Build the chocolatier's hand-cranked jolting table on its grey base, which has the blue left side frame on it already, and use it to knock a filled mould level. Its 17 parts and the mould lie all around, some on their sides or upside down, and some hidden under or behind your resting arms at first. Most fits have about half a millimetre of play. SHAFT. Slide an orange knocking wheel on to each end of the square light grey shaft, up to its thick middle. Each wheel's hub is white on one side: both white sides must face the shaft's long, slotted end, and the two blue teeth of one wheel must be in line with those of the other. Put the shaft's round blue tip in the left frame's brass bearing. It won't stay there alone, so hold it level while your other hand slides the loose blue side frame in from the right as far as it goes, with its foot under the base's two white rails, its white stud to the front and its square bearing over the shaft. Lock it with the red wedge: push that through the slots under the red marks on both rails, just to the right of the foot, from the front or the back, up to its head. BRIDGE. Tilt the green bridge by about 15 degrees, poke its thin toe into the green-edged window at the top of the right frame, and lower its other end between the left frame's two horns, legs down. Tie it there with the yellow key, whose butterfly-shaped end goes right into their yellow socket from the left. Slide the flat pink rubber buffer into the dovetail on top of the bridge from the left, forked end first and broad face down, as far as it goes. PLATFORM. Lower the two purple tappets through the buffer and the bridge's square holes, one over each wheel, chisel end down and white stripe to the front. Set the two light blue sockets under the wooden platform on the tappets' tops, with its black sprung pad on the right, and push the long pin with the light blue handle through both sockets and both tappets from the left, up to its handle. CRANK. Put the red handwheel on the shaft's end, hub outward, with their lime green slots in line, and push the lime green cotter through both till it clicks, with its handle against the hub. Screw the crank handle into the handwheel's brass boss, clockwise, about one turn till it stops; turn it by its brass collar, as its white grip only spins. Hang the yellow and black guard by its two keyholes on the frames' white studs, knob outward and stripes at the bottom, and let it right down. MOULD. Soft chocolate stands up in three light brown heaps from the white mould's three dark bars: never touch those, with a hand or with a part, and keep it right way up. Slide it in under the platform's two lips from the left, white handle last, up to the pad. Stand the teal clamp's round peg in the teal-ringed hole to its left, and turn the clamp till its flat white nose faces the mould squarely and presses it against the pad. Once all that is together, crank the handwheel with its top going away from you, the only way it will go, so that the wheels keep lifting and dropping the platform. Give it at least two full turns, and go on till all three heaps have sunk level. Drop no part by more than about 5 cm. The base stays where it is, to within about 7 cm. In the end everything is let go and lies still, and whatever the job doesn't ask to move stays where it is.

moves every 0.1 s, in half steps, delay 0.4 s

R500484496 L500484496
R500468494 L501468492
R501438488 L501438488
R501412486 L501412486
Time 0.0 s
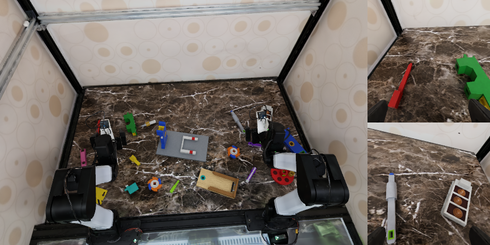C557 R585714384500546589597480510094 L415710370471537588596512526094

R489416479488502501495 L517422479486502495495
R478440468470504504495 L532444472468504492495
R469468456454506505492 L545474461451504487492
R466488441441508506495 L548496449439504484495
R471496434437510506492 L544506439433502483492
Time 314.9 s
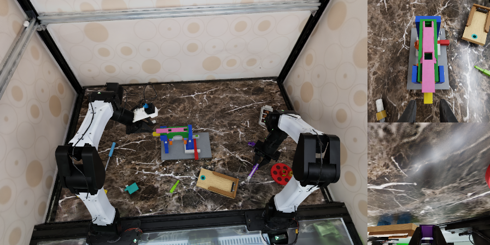C557 R576720335478591464583498444012 L466688361572570507511498401029

R435430634579458455490 L437488455520426469500
R425416627581464462490 L458498475518444473500
R412402614582470470490 L480494499513470481500
R403394603582474478490 L493494508509486487500
R392392585581480486490 L501490512507496492500
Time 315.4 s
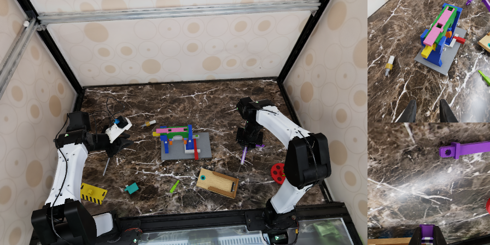C557 R563712354510599496597490478012 L445684344562560551563501422029

R383392572581484494490 L503496508504500494500
R374392555580486502490 L504500504
R367388545580490510490 L504500502
R374390531573494515490 L504502500
R380390522569498521490 L502504500
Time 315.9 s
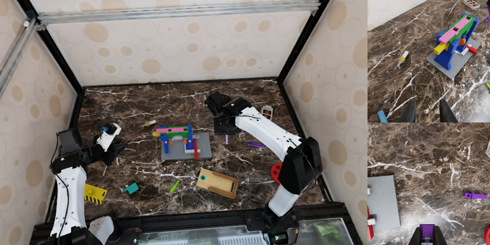C557 R540696367517590540598482498012 L442684344558553561573500431029

R397400513561500522490
R405410507556502524490
R416428502550504524490
R420440498546504525490
R443466508537508523490
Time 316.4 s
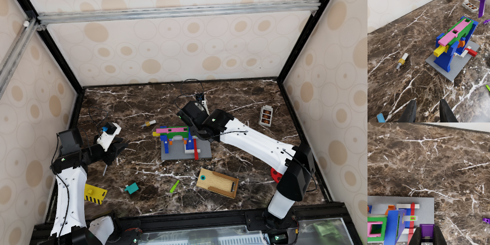C557 R515680366504571570599487507012 L443684344560551562572499431028

R467492518527510518490
R488504525519512511490
R494502524515510509490
R492492524515510511490
R492492524513510509490
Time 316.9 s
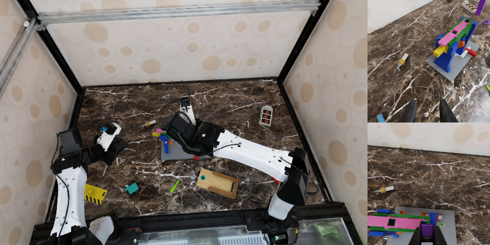C557 R502672361495558582599495510012 L443684344560551562572499431028

R494492522513510509490
R494494522514508507490
R493496520512508507490
R493498516508506507490
R493498512506504504490
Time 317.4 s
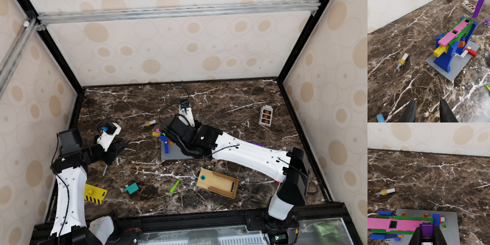C557 R502673362495556583600496509012 L443684344560551562572499431028

R495498508
R500498504
hold
hold
hold
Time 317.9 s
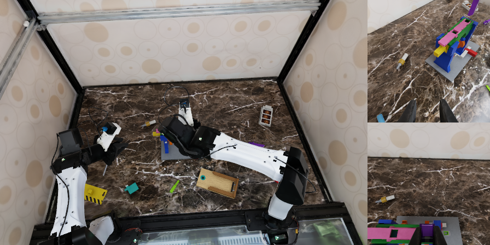C557 R501673364497551586600498505011 L443684344560551562572499431028

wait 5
R502506500
R502510500
R502514500
R498512500
R496506502
R496500502
R494498502
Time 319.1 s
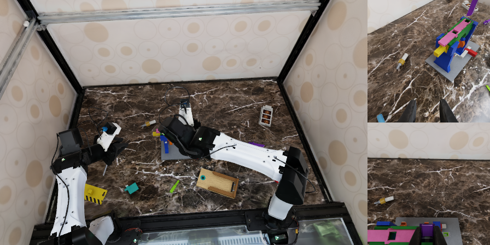C557 R502675364498552586600497505011 L443684344560551562572499431028

R496498502
R496496502
R496494502
R496492502
R496492502
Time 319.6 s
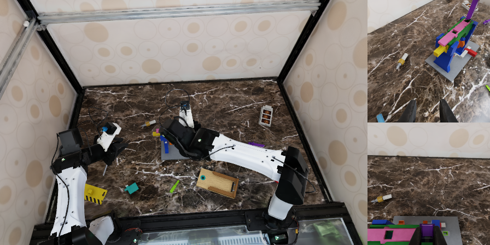C557 R502677364498552585600497504011 L443684344560551562572499431028

R496492500
R496494500
R498494500
R498496500
R498496498
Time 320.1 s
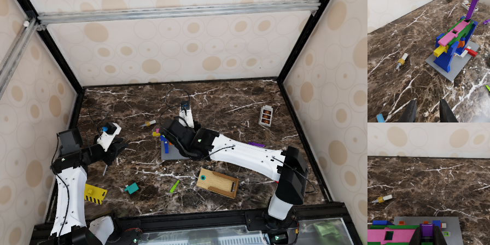C557 R501677364498551586600497504011 L443684344560551562572499431028

R498496498
R500496500
R500496500
R500496500
R500496500
R500496500
R500496500
R500496500
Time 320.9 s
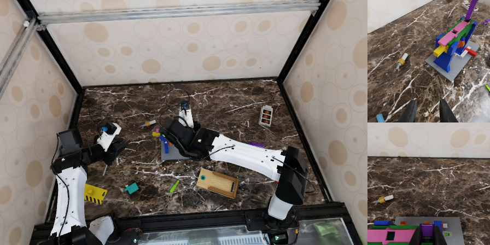C557 R501676364497552586600498505011 L443684344560551562572499431028

R500496500
R500496500
R500496500
R500496500
R500496500
hold
R500496500
hold
R500502500
R500508500
R500510500
R502516500
R502522498
R504530498
R504528498
R504534498
R504540498
R504542498496500494490
R504548496496500494490
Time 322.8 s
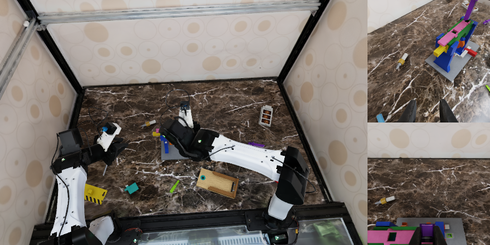C557 R501677365496550586600500505011 L443684344560551562572499431028

R502554498497500492490
R502558498495500492490
R500500500500500500490
hold
hold
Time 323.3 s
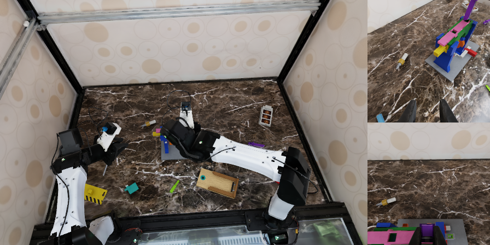C557 R501677365495549587600502505011 L443684344560551562572499431028

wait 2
R504502498496500494490
R508500497493500487490
R506502494495500490490
R506510496495500490490
R506524496495500492490
R504524498497500492490
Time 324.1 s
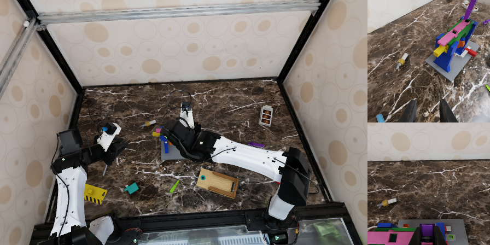C557 R501675364495549587600502505011 L443684344560551562572499431028

R502524498496500494490
R502526498496500494490
R502530498496500494490
R502534498496500494490
R500540500496500494490
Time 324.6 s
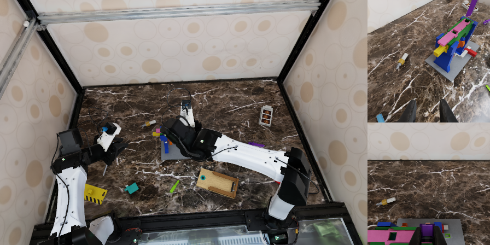C557 R501674364495550587600500505011 L443684344560551562572499431028

R500544500496500494490
R498544502
R498546502
R496546502
R496546502
R496548502
R498552502
R498552502498500494490
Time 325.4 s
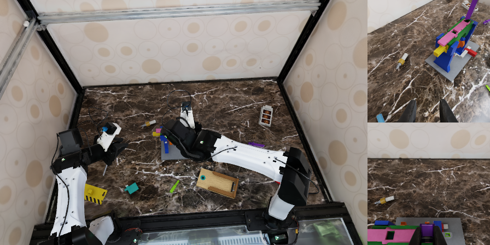C557 R502677364496550586600500505011 L443684344560551562572499431028

R498552502
R498552502498500494490
R498550502498500494490
R498550502496502494490
R498552502496502494490
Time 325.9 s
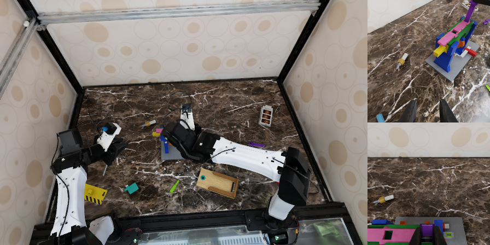C557 R502680364495550587600501505011 L443684344560551562572499431028

R498552502496502494490
R498554500498500494490
R500554500498500494490
R500552500
R500546502
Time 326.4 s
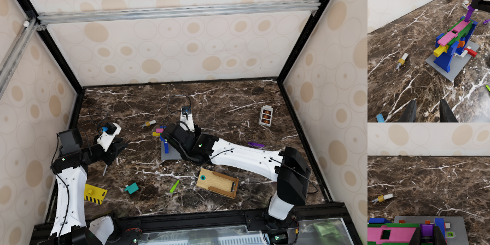C557 R501683364495550586600500505011 L443684344560551562572499431028

R500546502498502494490
R500546500496502494490
R500546500496502494490
R500544500496502494490
R500544500496502494490
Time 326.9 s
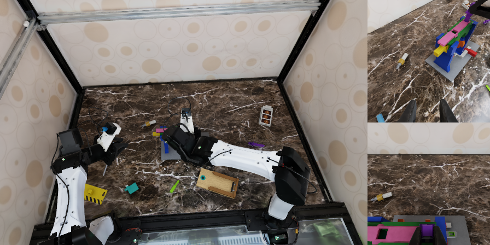C557 R501685364495550587600501505011 L443684344560551562572499431028

R500544500496502494490
R500544500496502494490
R500542500496502494490
R502526500
R500500500
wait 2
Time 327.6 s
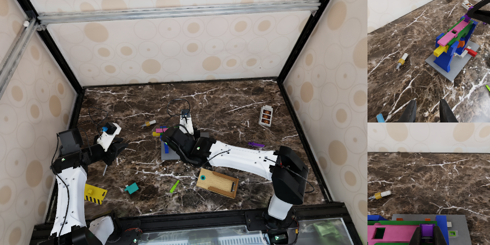C557 R501690364497551586600498505011 L443684344560551562572499431028

hold
R500500500500500500514
R500500500500500500511
R501496492500500500509
R501490486
R502482476
R504478474
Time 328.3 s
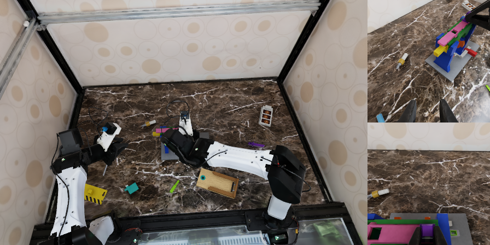C557 R501691364497551586600498505022 L443684344560551562572499431028

R504472470
R506466472
R508460474
R508458474
R508454476
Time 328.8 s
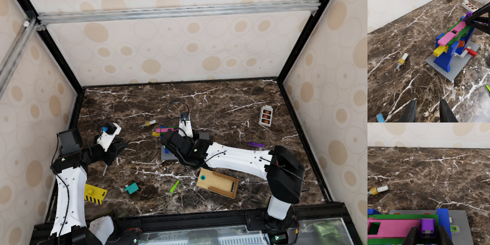C557 R501692362498553585600497505022 L443684344560551562572499431028

R507450480506500504500
R505452486506500504500
R505454490506502506500
R503454492506502506500
R502456494508500507500
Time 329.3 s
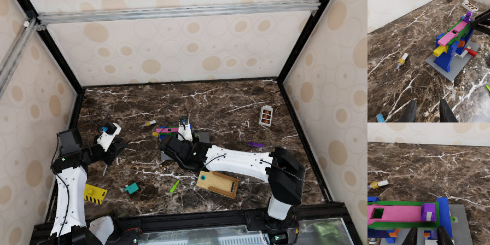C557 R501692359498553584600496505022 L443684344560551562572499431028

R502456494508500507500
R502458494508500507500
R502462496506500504500
R502474498
R500490500
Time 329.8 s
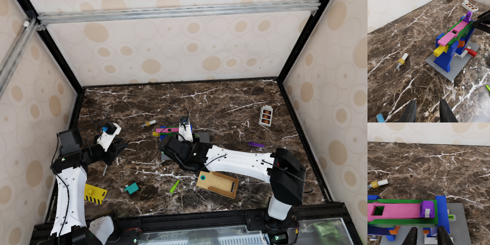C557 R501691358499553584600496504022 L443684344560551562572499431028

hold
hold
hold
hold
R506498504498498496500
